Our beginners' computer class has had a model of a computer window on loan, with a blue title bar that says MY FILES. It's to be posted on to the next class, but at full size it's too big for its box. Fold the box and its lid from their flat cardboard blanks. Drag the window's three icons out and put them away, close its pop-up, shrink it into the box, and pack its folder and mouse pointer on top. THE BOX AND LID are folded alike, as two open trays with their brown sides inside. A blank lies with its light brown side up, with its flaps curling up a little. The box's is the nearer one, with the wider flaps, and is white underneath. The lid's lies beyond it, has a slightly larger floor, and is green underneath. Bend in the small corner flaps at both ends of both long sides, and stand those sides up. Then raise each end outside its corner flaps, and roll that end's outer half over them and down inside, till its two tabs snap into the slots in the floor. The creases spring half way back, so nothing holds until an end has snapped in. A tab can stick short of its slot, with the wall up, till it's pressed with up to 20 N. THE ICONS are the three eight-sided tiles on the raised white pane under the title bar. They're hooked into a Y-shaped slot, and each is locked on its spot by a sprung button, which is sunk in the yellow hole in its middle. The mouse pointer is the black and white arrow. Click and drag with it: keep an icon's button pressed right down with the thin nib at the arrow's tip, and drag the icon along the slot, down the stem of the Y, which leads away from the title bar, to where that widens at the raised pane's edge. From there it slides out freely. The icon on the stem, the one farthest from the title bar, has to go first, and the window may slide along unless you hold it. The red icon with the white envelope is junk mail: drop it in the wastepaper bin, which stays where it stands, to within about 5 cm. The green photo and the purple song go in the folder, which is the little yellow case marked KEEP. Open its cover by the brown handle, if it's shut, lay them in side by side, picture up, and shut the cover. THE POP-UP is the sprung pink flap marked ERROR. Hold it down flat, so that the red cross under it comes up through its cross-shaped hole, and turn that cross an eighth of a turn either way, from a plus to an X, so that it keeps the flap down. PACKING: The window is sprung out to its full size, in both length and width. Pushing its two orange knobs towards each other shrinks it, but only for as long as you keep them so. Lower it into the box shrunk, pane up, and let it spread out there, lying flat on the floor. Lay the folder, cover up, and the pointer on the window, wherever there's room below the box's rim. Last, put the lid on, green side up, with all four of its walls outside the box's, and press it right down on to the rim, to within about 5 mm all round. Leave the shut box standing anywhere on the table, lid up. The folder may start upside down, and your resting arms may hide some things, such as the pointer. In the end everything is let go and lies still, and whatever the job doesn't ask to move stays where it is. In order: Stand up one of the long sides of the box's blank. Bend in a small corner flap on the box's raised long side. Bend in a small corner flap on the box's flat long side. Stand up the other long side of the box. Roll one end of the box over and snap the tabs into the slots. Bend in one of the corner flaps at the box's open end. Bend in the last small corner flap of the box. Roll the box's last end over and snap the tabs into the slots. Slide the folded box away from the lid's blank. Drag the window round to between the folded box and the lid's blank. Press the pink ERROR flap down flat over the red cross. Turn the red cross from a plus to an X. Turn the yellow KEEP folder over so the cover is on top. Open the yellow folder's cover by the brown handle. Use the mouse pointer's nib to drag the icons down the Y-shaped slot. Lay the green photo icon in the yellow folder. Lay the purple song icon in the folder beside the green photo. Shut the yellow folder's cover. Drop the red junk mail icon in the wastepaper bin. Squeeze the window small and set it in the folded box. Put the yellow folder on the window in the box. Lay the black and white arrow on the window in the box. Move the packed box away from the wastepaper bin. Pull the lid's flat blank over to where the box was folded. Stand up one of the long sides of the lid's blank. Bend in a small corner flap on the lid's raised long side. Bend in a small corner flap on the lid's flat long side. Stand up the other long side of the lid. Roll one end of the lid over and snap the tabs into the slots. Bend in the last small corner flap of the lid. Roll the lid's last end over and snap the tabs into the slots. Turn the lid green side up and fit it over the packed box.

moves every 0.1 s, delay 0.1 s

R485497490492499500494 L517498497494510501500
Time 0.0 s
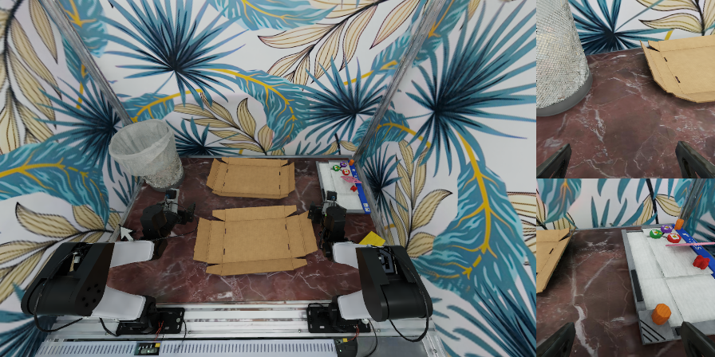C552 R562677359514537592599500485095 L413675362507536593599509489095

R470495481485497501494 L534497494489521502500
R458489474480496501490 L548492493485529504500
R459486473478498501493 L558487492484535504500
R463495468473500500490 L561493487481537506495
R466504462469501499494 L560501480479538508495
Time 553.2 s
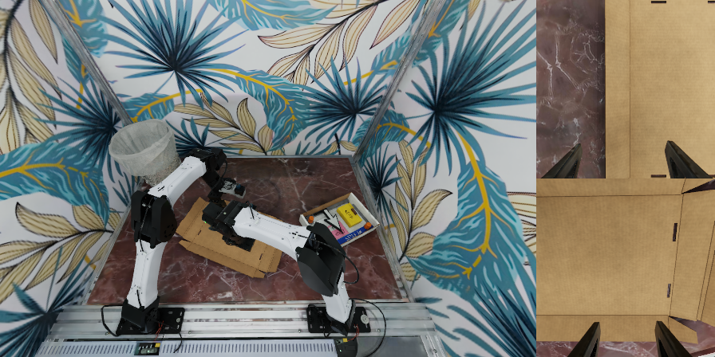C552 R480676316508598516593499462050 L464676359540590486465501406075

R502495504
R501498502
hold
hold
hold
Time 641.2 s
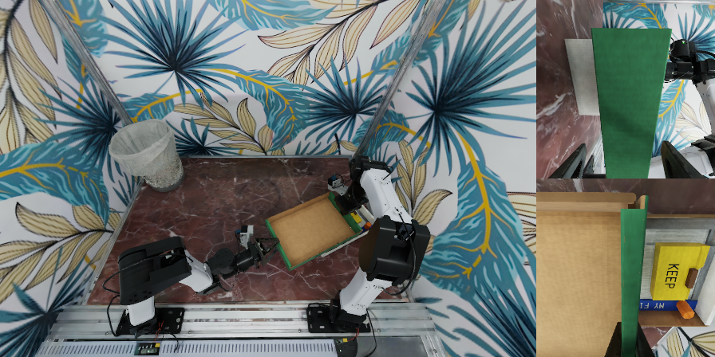C552 R576666342501600500591499542009 L510666313589502545501400502065

hold
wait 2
L500498500500500499492
L500498500500500499492
L500498500500500499487
L500498500501500499491
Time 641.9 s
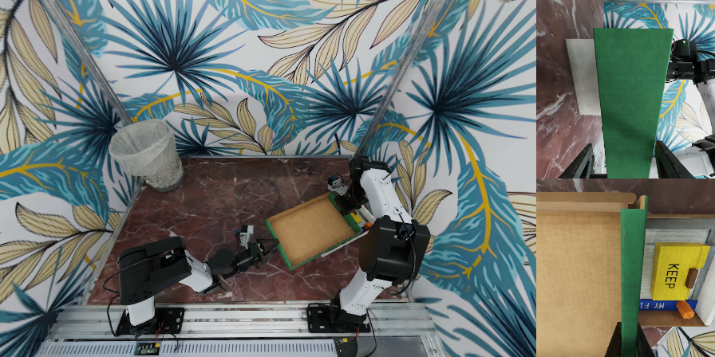C552 R576666342501600500591499542009 L510666313589502545501400502053

L500498500501500499495
hold
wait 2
L500499500500500499492
L500499500500500500492
L500500500500500500487
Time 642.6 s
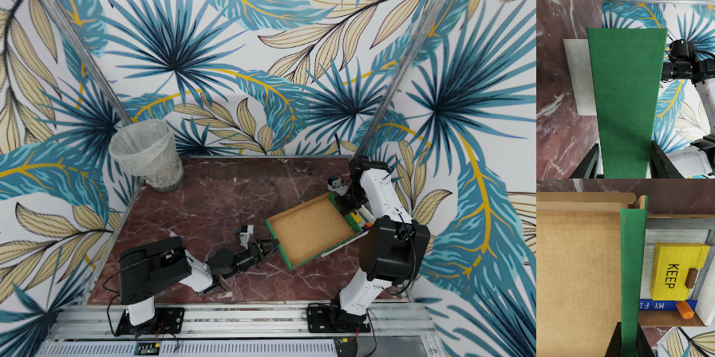C552 R576666342501600500591498542009 L510665313589501545500400502043

L500500500500500500492
L500500500500500500492
L500500500500500500492
hold
R500500500500500500514
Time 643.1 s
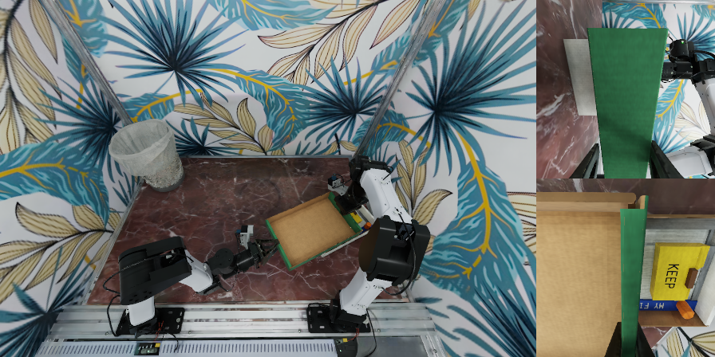C552 R576666342501600500591498542009 L510665313589501545500400502043

R500500500500500500510
R500500500500500500507
hold
hold
hold
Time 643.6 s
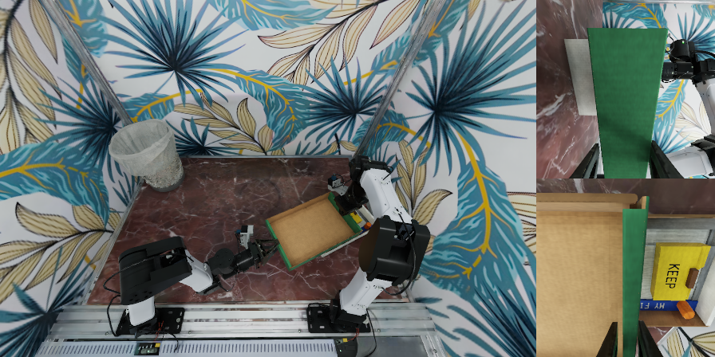C552 R576666342501600500591499542018 L510666313589501545501400502043

hold
R500500500500500500517
R500500500500500500517
R500500500500500500510
hold
hold
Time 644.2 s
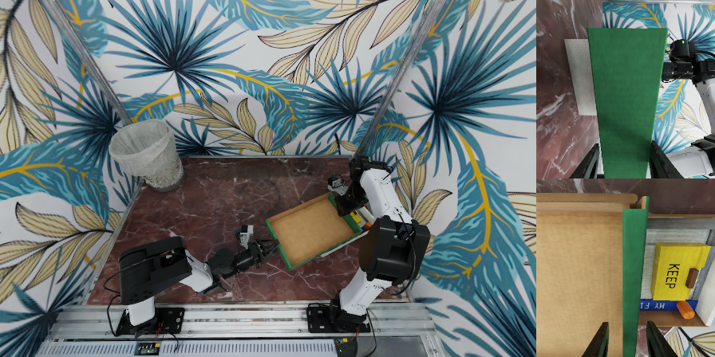C552 R576666342501600500591499542034 L510666313589501545501400502043

hold
R500481500
R500461499
R502446499503501501500 L500498500
R502447494502502502500 L500498500
R507457488509507506500 L500494500
R513463487517511509500 L500490500
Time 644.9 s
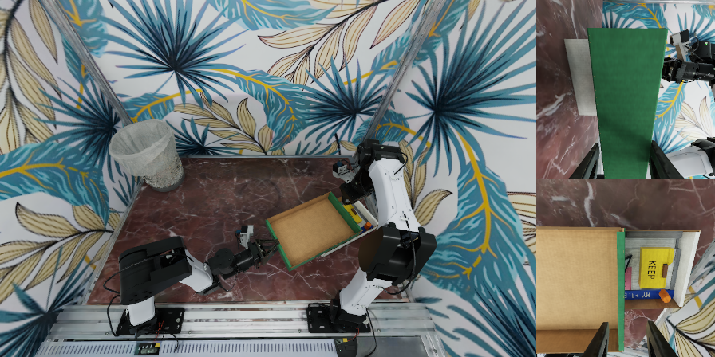C552 R576648345501599510591494541034 L510666313589502545501400502043

R520463488526514511500 L500486500
R520455493534515511500 L500480500
R517452502538515510500 L500477500
R516453508539514511500 L500478500
R516459512536513511496 L501479501505500501490
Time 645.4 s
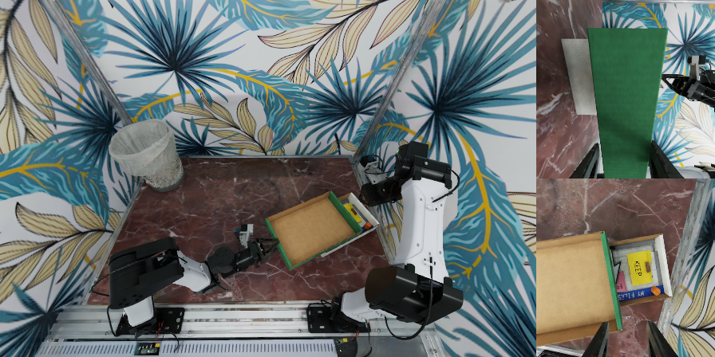C552 R583632338495591542597495522034 L510663313589503545502400502043

R516463513533512510500 L502479501509500503490
R510474514524507507500 L505476502523499510490
R505483512516504504500 L507473503535499515490
R503491511510502502500 L509472504544499520490
R503496508506502501500 L509473504549499522490
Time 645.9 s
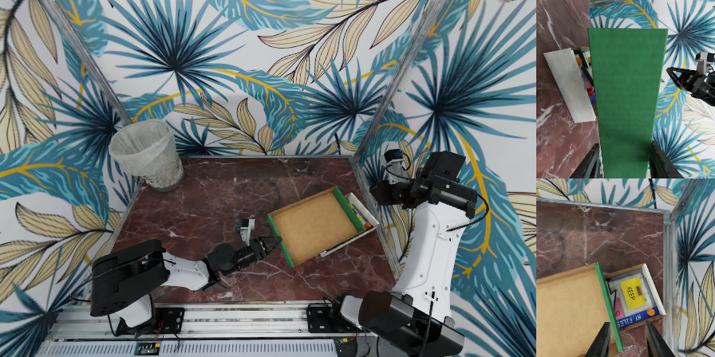C552 R587623340494574567599499510031 L512656314589502545511402481043

R504497505505502501500 L508475504551499524490
R504497504504502501500 L508477504552498525490
R503497504504502500500 L508480504552498525490
R504497503504502500500 L508482504552498524490
R504497503504502500500 L507486503553499524490
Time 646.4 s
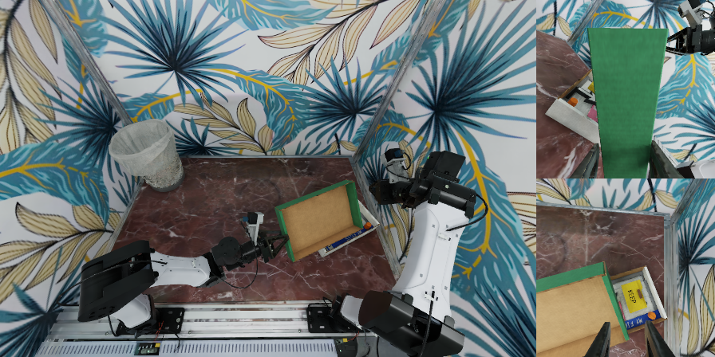C552 R587623341493573568599500510031 L516649315589501545535437431043

R504498503504502500500 L507488504553498524490
R504498503504502500500 L508490504553498524490
R504498503504502500500 L509492505553498524490
R504497503504502500500 L510496505553498525490
R504497503504502500500 L510500505552498526490
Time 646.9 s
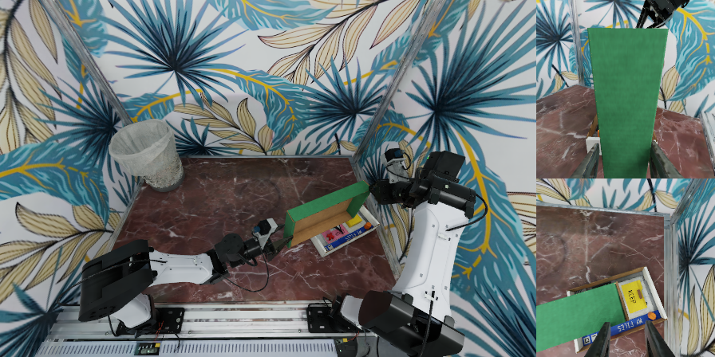C552 R587623341493573568599500510031 L520646315590498544544501410043

R504497502503502500500 L510501505552498526490
R504497502503502500500 L510500505552498526490
R504498501 L511499505552498525490
R503498501 L511499505552498525490
R503498501 L511499505552498525490
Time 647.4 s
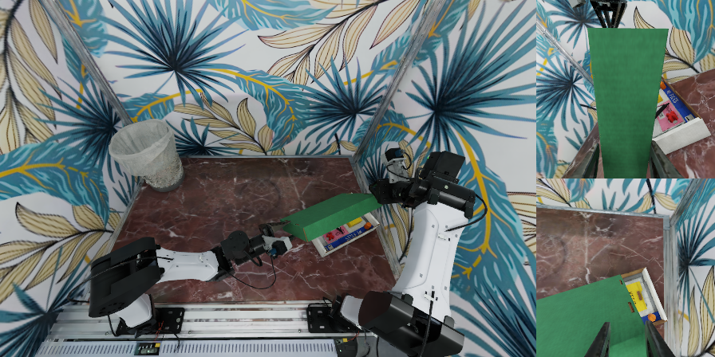C552 R587623342493572569600500510031 L524647317590498543534565432043

R503498501 L510499505551498525490
R503497501 L510499505551498525490
R503498501 L510499505551498525490
R503498501 L508500503537498518490
R503498501 L505500502523499511490
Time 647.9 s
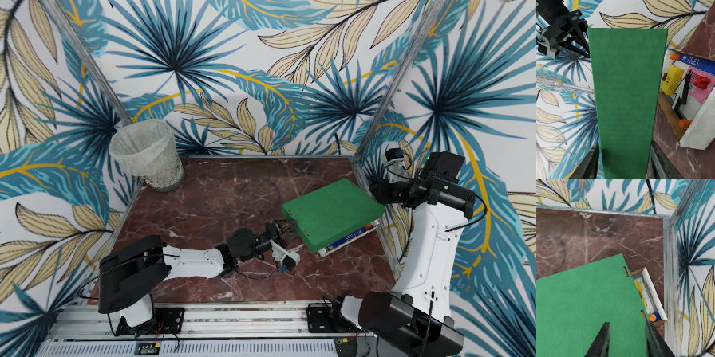C552 R587623342493572569600500510031 L527648318591498542509599485043

R503498501 L502500501511499506490
R503498501 L502499502505499502490
R503498501 L502499502
R502498501 L502498502
R501499501 L501497502
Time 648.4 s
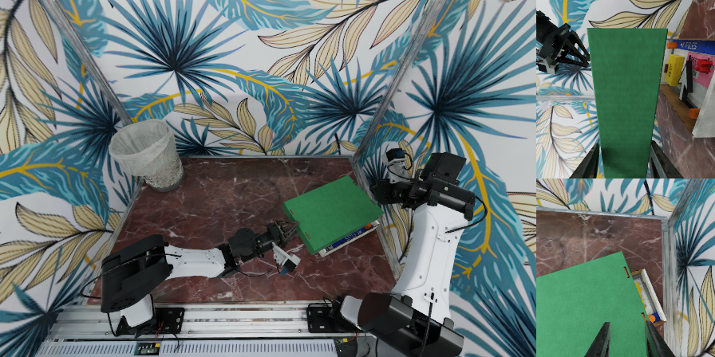C552 R587622342494571570600500509031 L527649319591499542501600500043

L501497501
L501497502
L501497501
L501497501
L501497502
L501497502
L512503508497500499490
L522509515496500499490
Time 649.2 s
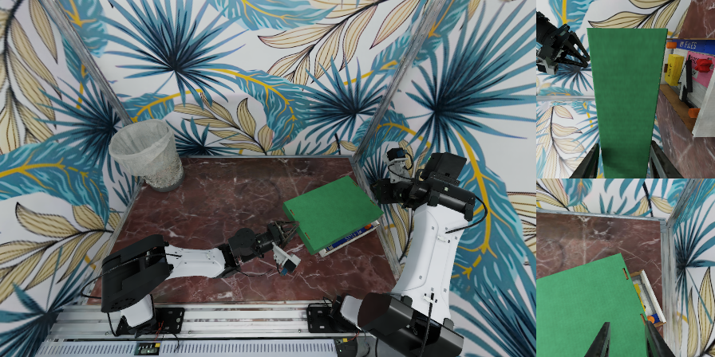C552 R588622342494571571600500508031 L528649319591499542501600501043

L530514521495500500490
L530519523493500500490
L529519523492500500490
L530518522491501500490
L528517522491501500490
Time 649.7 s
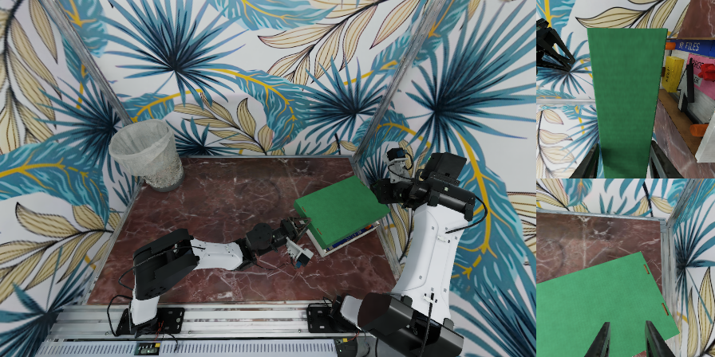C552 R588622342494571571600500508031 L540655325591501542500600498043

L525516521491501499490
L519515517492501500490
L511518511493501500490
L505518507494501500490
L503518504495501499490
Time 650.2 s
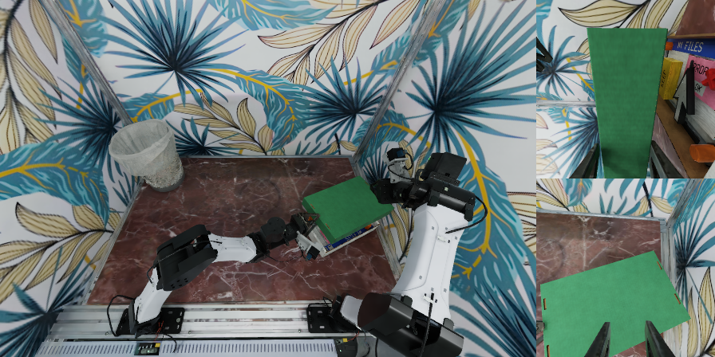C552 R588622342494571571600500508031 L548660331591504541498600494043

L502511504496501498490
L501506504496500497490
L501500504497500495490
L500500505498500495490
L500503505498500495490
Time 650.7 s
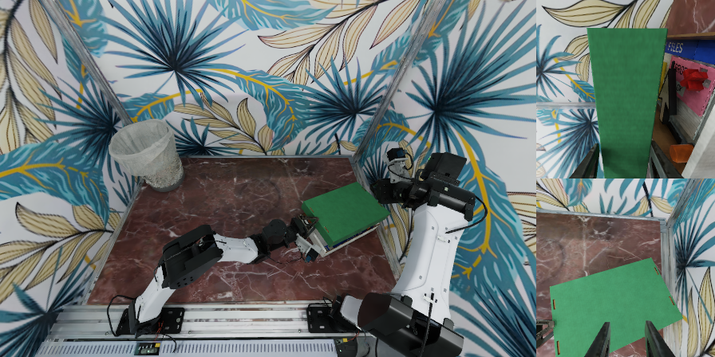C552 R588622342494571571600500508031 L549666331591507541496600491043

L500505504498500496490
L500503504498500496490
L500499504498500496490
L500497504498500496490
L500496504498500496490
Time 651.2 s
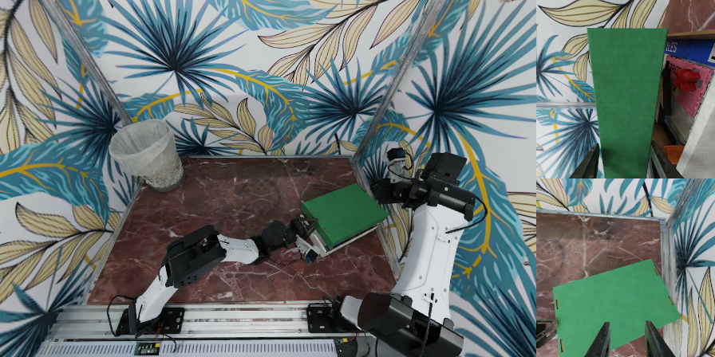C552 R588622342494571571600500508031 L549669331591507541496600491043

L500496504497500496490
L500496504497500496490
L500497504498500497490
L500497503498500497490
L500497503498500497490
